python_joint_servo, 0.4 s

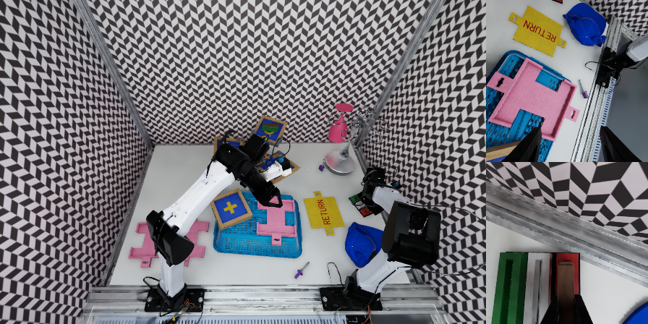R joints -19 99 59 -26 25 42, 334 -494 55, 20 -52 -83, -92 -39 3, 14. L joints -42 108 121 -80 33 14, 246 -38 276, -14 -62 -77, -85 -32 41, 60. Camera -107 58 905, 63 1 -78, -1 -100 -1
right.servo_j([-0.330, 1.725, 1.022, -0.453, 0.431, 0.741])
right.gripper.move(0.014)
left.servo_j([-0.726, 1.893, 2.111, -1.405, 0.583, 0.240])
left.gripper.move(0.060)

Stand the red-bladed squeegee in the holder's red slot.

right.servo_j([-0.360, 1.758, 1.056, -0.497, 0.355, 0.741])
right.gripper.move(0.000)
